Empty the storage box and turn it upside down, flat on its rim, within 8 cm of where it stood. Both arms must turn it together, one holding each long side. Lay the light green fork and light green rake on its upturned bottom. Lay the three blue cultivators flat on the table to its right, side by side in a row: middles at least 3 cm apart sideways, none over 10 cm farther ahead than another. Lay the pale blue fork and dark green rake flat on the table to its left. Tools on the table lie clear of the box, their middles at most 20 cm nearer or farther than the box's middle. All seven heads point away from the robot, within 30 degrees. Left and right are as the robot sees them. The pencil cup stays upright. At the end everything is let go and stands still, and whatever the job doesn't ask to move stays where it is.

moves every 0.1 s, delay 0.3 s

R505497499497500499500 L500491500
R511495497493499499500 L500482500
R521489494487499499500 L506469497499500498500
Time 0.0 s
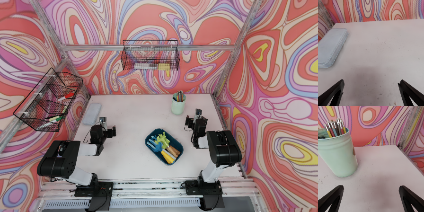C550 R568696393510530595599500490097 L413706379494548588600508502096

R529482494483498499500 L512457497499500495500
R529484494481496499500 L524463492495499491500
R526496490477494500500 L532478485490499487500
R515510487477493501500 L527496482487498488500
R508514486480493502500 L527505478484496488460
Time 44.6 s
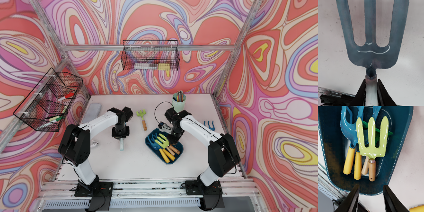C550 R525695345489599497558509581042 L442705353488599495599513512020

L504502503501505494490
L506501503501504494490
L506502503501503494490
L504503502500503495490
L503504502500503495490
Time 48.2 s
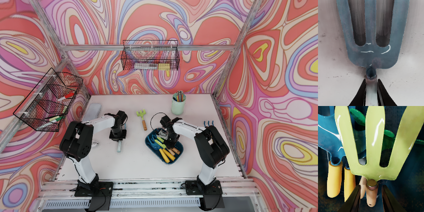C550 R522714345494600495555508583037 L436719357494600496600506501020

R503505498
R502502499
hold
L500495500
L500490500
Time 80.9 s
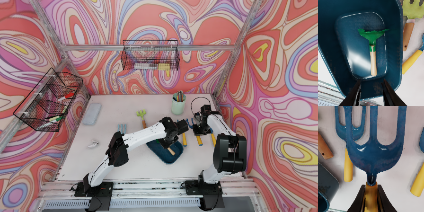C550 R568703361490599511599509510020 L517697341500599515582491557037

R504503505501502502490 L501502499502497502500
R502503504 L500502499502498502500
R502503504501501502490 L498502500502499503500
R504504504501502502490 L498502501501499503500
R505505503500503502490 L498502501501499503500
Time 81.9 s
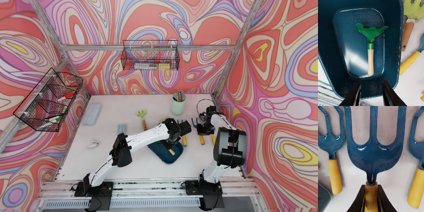C550 R575709365488598513599512501020 L520697341499599516578491562037

R498500500
R498500500
hold
hold
hold
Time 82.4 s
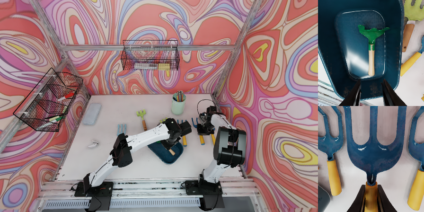C550 R575710365487598513599513501020 L519697341497599517578492562037

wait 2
R500503501 L500508501
R500508501500501501490 L500515502499500499500
R500515500 L500527504498500499500
R500521499 L501533507497499497500
R499523500 L505532509498500495500
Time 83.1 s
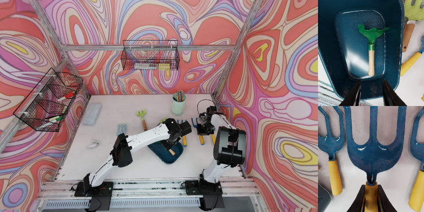C550 R574710365486598513599514501020 L519698341497599516578492562037

R499522502 L506531510499500494500
R500516503 L507526511499500494500
R500511504 L507524510500500495500
R500505504 L507520508500500496500
R500503503 L503521506499501497500
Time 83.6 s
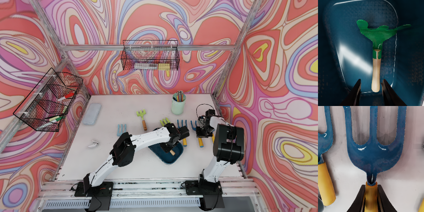C550 R574718364485598511599515501020 L518711341494599514578496563037

R499502501 L501519505
R499502499 L500516505
R499502499 L501511505
R499502498 L500508503
R499501498500501500518 L499506502
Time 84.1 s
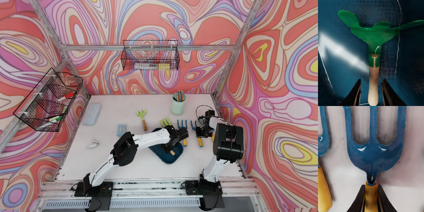C550 R575720366486598513599514501020 L519717343497599515578493562037

R499501499500501500518 L498506501
R500500500500501500514 L498506501
L498506501
L498504502
L499502502
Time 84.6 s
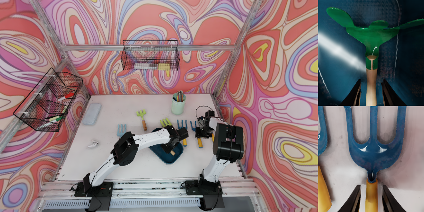C550 R574720365486598513599514501037 L520718343498599515578492562037

R500493500
R500487500
R500477501 L500500499500500500472
R501468502 L500500499500500500472
R500457504 L501500500501499500486
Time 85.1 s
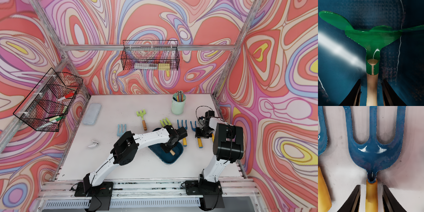C550 R574720365486598513599515500037 L519720344499599513578493562037

R499453502502499500500 L501500500501499500493
R495453498501497500500 L501494500501499500493
R492455494501495501500 L500488499501499500493
R483462491501491501500 L499475498
R474466490502487502500 L498462497
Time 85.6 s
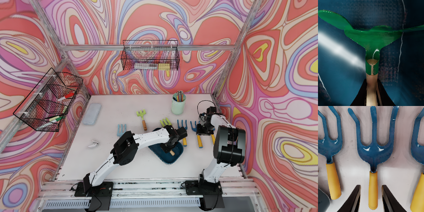C550 R575710366486598515599514500037 L519720344498599513578493562017

R469472490503484502500 L497448497501499499490
R469476491504483503500 L497439498
R475480494504485502500 L495442497
R475482495505485502500 L491438497502500498490
R473484495505484502500 L486436496501501498490
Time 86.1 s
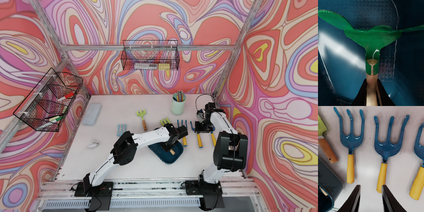C550 R568699364482597514598516510037 L519715344498599513578494562017

R475484495505485502500 L485440497501502498490
R472485494505484503500 L478439500502505497490
R471486493506483503500 L469443504501508498490
R474488493505485503500 L468452505501508499490
R474489493505484503500 L463462507501510499490
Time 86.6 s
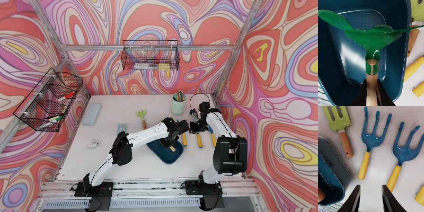C550 R558695362477596514594519527037 L518700344499599513579493561017

R474492492505484503500 L459472506500513500490
R475493492504485503500 L460477506500514500490
R474493492505485503500 L464478511502516497490
R474493493505485503500 L465481513503517495490
R476494494505485503500 L467484511503517495490
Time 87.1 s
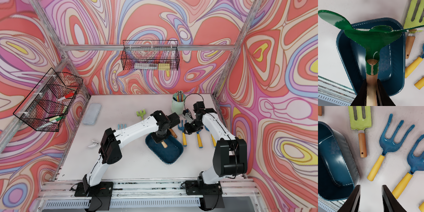C550 R548693361471595514588520543037 L504691346498599511584496554017

R477494495506486503500 L469488514504517495490
R478494495506487503500 L470492515505517495490
R480495495505488503500 L472494513505517495490
R482494496505489503500 L471497514505517495490
R485495498505490503500 L472498516506517495490
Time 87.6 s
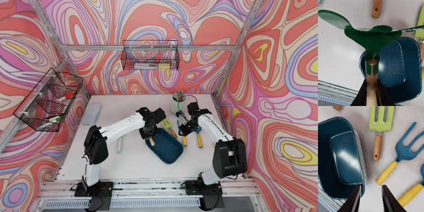C550 R539693358467594511579522557037 L488691350499600509592497539017

R486496498505491503500 L475499515506516495490
R490496498504493502500 L476502516506516495490
R493496498503495502500 L477506516507516495490
R496495499503496501500 L479506516507515495490
R496495499503496501500 L483505515507513495490
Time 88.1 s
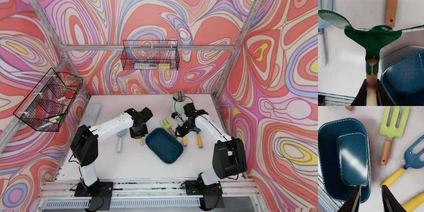C550 R534693357463593510573522565037 L473698354500600508597498524017

R496495499503497501500 L490502516508512494490
R496495499503497501500 L494499514508510494490
R497496499503497501500 L496496514507509495490
R498497499 L498494513507507495490
L501490511507505496490
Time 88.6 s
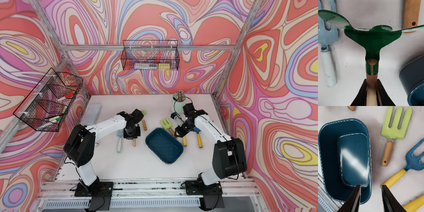C550 R533693357463592510572522566037 L462707356502600508599497511017

L501491509506504496490
L501490508506503496490
L500492509505503496490
L499492509505503497490
L499492509505503497490
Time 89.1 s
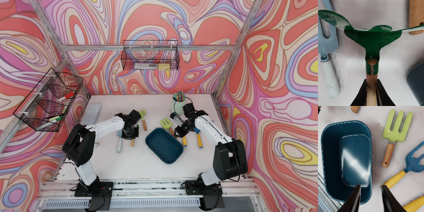C550 R532692357462592511570521568037 L460710357504600509600496504017

L500492508505502497490
L501491506505502497490
L502489506505501497490
L503488507505501497490
L504487507505500497490
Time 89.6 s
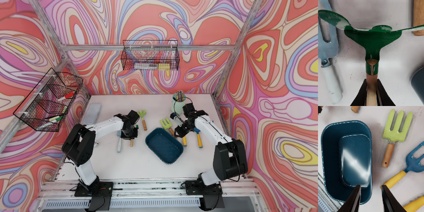C550 R532692357462592511570521568037 L458712358504599510600496502017

L504486507504500497490
L503487506504500497490
L503490505503500497490
L502493504
L502497503
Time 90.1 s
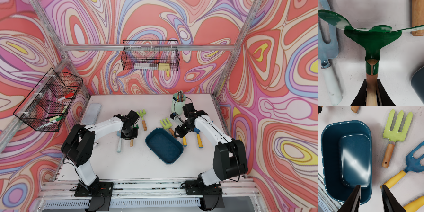C550 R532692357462592511570521568037 L458712359505599511600494501017

L502499502
L501499502
L501499502
L501499502
hold
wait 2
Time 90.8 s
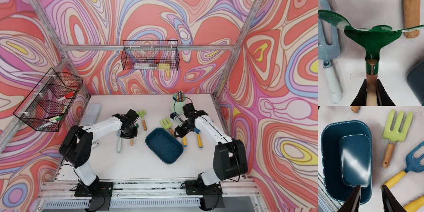C550 R532692357462592511570521568037 L458710360508599513600492501017

hold
R498506501 L500505500
R495512502 L500510500
R490523503 L499517500
R487531506499500500500 L498525498
R485537509 L496531495497500502490
R485540511 L496535493496500503490
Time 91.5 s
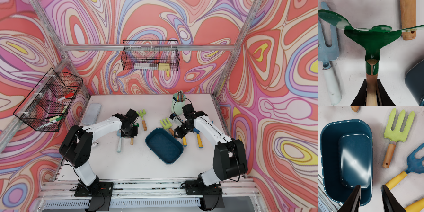C550 R531694356461592511569521569037 L459709361509598515600491501017

R487534512 L497530494497500503490
R489528512 L497524495497500502490
R493520512 L497518495498500502490
R496516510 L497515494497500502490
R499511507 L496515492497500503490
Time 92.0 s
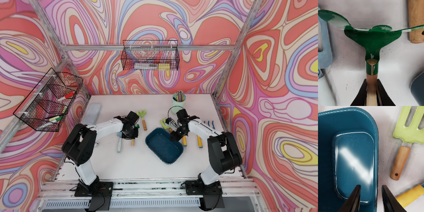C550 R526706356461592508568523570037 L459716361509598515600491501017

R501509505 L495515491496500503490
R502508503 L495515491496500503490
R503509502 L495515491496500503490
R503509501 L495513491496500503521
R503508501 L497507495498500502521
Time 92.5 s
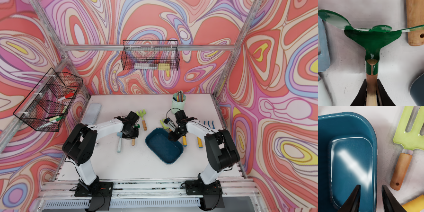C550 R524709359460591511568522570037 L460716362510598517600490501017

R503505501 L499502498500500501516
R502501501
hold
hold
L499491500
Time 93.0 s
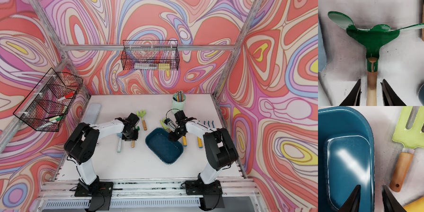C550 R524711359461592510569521569037 L458720360508599514600492501037

L499484500
R500499500500499500463 L500469500
R500500500500499500463 L501454501
R500499500500500500484 L502453503
R500499500500500500495 L502450501502499497500
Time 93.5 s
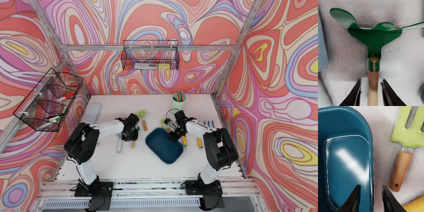C550 R524711359462592511569521569037 L458720360507599513600493501037

R500500500500500500495 L500452496501498496500
R500494500500500500495 L501456493501495491500
R500489500 L504458492503493485500
R500479500 L506465491504490479540
R499468500500502500495 L506474490504489476540
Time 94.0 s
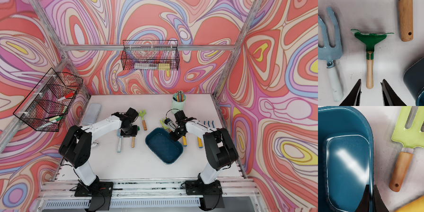C550 R524711359462592511569521569006 L459706361508599515600492501037

R497458499501506500495 L509481491504489473540
R494450497502510500495 L513480496505489471521
R492448493501516500495 L517477499507490469511
R492451490500520500495 L518473501508491468500
R494455489499525500495 L519472501508493467500
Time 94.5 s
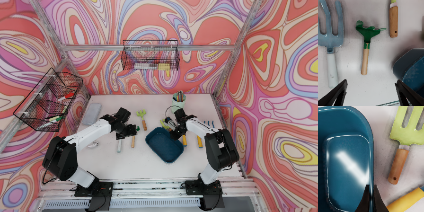C550 R525707358465593509571521567006 L458698356523595520596474511086

R495458488499527500495 L519471502509494467500
R496458490500529500495 L519470502509496466500
R495458491502530501495 L519468501509497466500
R496459492503531503495 L519466501509499465500
R496460493504531504495 L520464500510501465500
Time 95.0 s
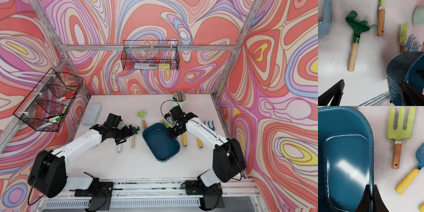C550 R522691354471594516585518549006 L460695353551581530578442523096

R497462494505530505495 L520463499510504465500
R497464496506528506495 L519461498511506466500
R497469498506524506495 L519458498512509466500
R498472500506520506495 L518456496513511466500
R499477504506514506495 L518456494514513468500
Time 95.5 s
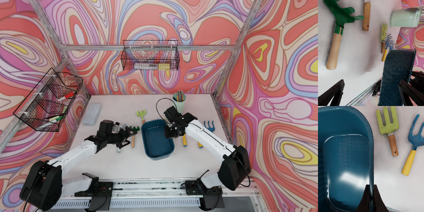C550 R519681349479595524597517520006 L464692350574557536552418524096

R499480505506510505495 L516459492514515471500
R499481506507506505495 L513462493513514477500
R498481506507504505495 L510464493513513481500
R497481506507502505495 L509465493514513483500
R497482506507502504495 L508470491513513485500
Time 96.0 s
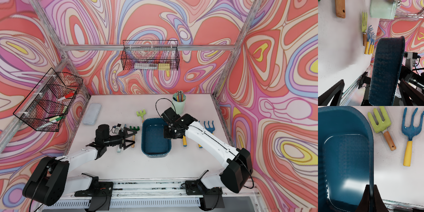C550 R519678347482594527598518503006 L468687348590530533525405518096

R497484506506501504495 L506475491511512487500
R497488506505501503495 L504475490511511489500
R497494505503500502495 L504476490511512489500
R498498504 L502479491510509492500
R498499502 L501483493509507494500
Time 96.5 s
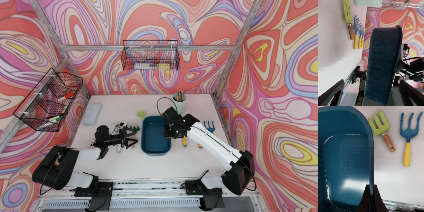C550 R519675347481593532598520501006 L472682347597510523508401510096

R499500502 L500484494509505496500
L499487495507504497500
L499491496506503498500
L499492497505503499500
L500494497504502499500
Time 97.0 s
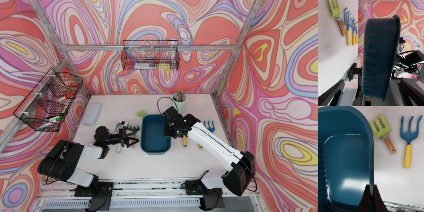C550 R518674348479592534598522501006 L473678345599503517502400505096

L500496498503501499500
L500496499
L500498500
hold
hold
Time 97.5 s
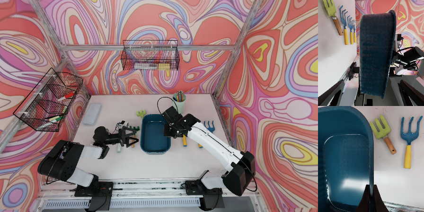C550 R518674348479592534598522501006 L472677345599501514500400502096

hold
L503501502499502501500
L506501503499505501500
L514501505500508501500
L521501507501510501500
L527500505501509501500
L531500503501509501500
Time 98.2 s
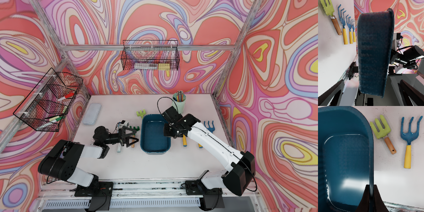C550 R518674348479592534598522501006 L473676344599500513500400500096

L529500502501506500500
L526501504
L519501504
L515498505
L509497506
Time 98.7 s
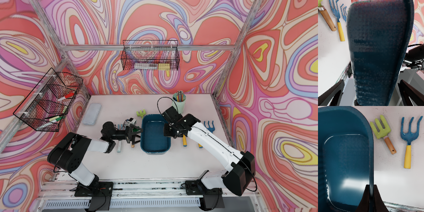C550 R518674348479592534598522501006 L483676346600500500500400500096

L507498506
L505499505
L505498504
L505498504
L505498504
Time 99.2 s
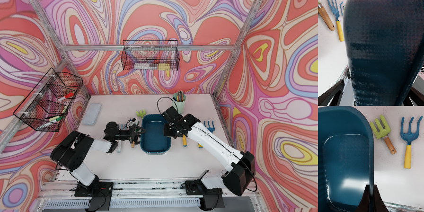C550 R518674348479592534598522501006 L486677346600501500501400500096

L504498503501499500460
L502499502500499500460
L501500501500500500478
L500500501500500501489
L500500501500500501489
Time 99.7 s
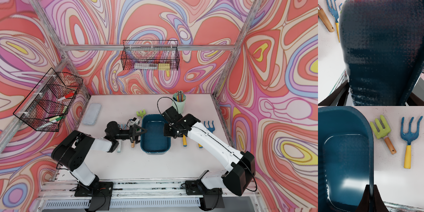C550 R518674348479592534598522501006 L487676347600500501500400499072

L500500500500500500489
hold
hold
R499500499500500500529
R499500499500500500529
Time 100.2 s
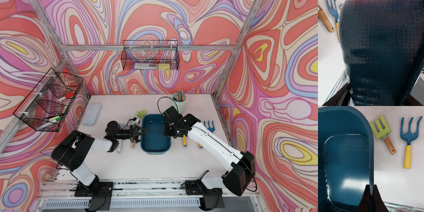C550 R518673349479592534598522501006 L487676347600500501500400499067

R500501499499500500521
R501501498
R501501498
R502501498
R503496496
R504491494
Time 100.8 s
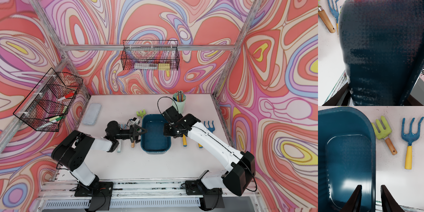C550 R518673349478591535597523501034 L487676347600501502501400500067

R506482492
R507476489499501501500
R508478489498501505500 L498499500
R509482489496501510500 L497500500
R508492492494502516500 L493500500
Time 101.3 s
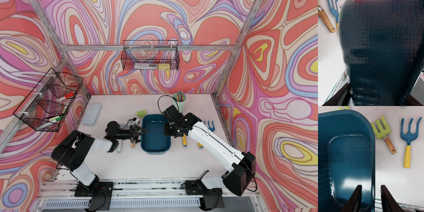C550 R518671348478592534597523501034 L487676347600501502501400500067

R506498496492502520500 L490500500
R502506497492501523540 L487500499499501501490
R497510499492499526540 L484498500
R494509500493498528540 L484497499
R492505502494497529524 L484496498
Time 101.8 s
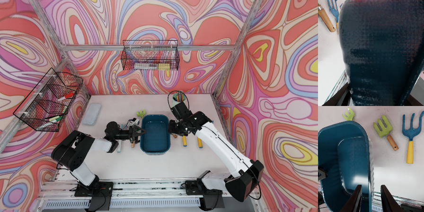C550 R522665347466589531593537495043 L486677347600501501501400500067

R490502502496496530515 L485496497499501500490
R489500502497496530500 L485497497
R488500500500495530500 L487497497
R487498499502494531500 L489496498
R485496498505493531500 L493495498
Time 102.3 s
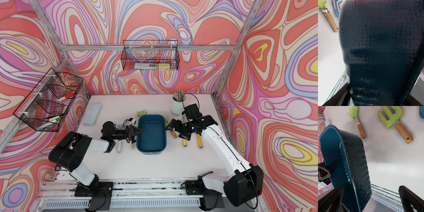C550 R523672348442578522577562483096 L481677347600501502501400500067

R483494498508492532500 L495495498
R482492498510492532500 L496495498
R483490498511493532500 L496496499
R485488500512493531500 L497496499
R487486500512493530500 L497497499
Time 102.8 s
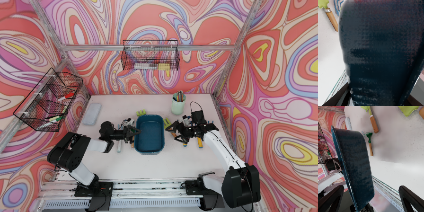C550 R520676347418555518552583483096 L478677347600501501501400501067

R490483501511494524500
R492484501511494523500
R492486501511495522500
R494489499509496519500
R496486499509496517500
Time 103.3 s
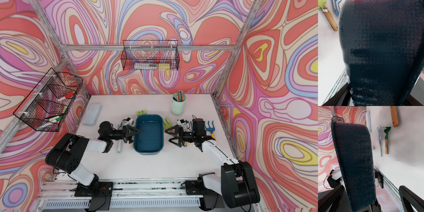C550 R515678346405525517524597489096 L477676346600500501500400500067

R497481499512496516500
R498481497512497511500
R500482495511497507500
R500481493510498504500
R500489494507498503500
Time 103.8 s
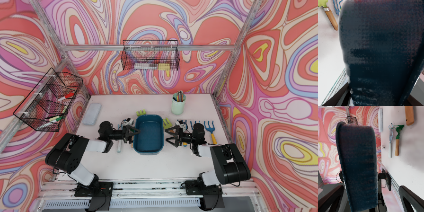C550 R514680348401506515504599490096 L477676346600501501501400501067

R500494494504499502500
R501496494503499501500
R501500495
R500501497
hold
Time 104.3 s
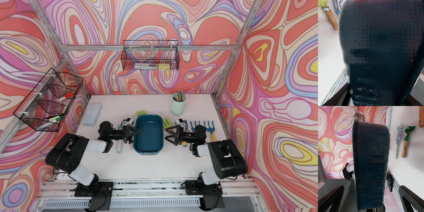C550 R513676347401500514500600498096 L477676346600501501501400501067

hold
hold
R497500501501497500500
R494500502501494500500
R485500503501491500500
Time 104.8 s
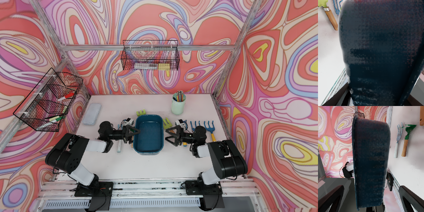C550 R513676346401499513499600499096 L477676346600501501501400501067

R478500506501489500500
R473499506501490500500
R473499506501493500500
R479499505
R485501507
R492502509
